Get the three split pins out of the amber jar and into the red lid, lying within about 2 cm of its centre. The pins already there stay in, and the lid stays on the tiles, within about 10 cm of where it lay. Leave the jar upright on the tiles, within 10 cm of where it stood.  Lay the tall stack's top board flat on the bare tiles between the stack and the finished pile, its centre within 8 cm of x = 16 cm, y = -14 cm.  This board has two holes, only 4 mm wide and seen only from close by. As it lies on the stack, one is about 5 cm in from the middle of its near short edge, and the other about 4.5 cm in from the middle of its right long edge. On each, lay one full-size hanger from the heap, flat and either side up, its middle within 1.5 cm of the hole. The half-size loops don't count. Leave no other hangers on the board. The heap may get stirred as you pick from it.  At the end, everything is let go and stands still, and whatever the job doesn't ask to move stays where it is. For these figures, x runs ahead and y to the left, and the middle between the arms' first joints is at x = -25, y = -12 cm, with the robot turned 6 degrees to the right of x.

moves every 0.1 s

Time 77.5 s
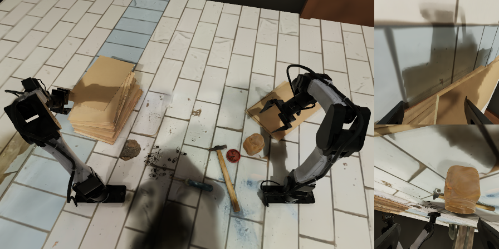C560 R583699368442580487546519413091 L356717408516575564517434573070

L504480495527506491488
L505479494527506491491
L505478494527505490488
L505477493527505490492
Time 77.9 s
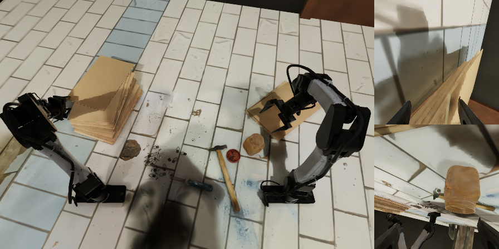C560 R583699368442580487546519413091 L354718406519553583515415551054

L506478493525505490488
L507484492521505489491
L508491493515505488500
L507499492513505487492
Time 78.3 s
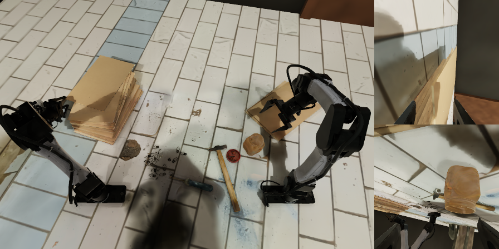C560 R583699368442580487546519413091 L352713404522529593513405527042

L505501492514505487492
L505502491512505487500
L507504492504504487500
L508502495500504490500
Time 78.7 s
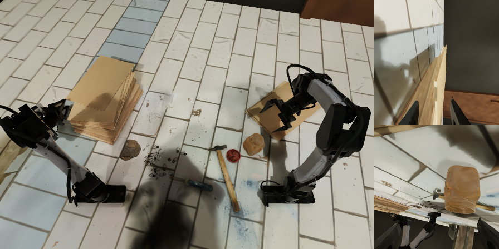C560 R583699368442580487546519413091 L352714402525515596505401514037

L505497499500503495500
L503496500501503498500
L503497500
L502497500
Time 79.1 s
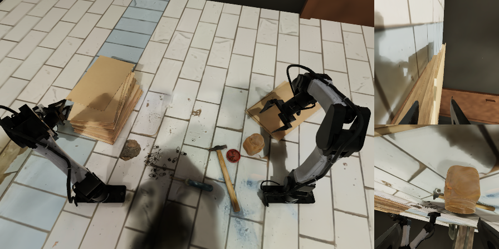C560 R583699368442580487546519413091 L353713402527515595502401515037

L501497500
L500498501
L499498501
L499498501
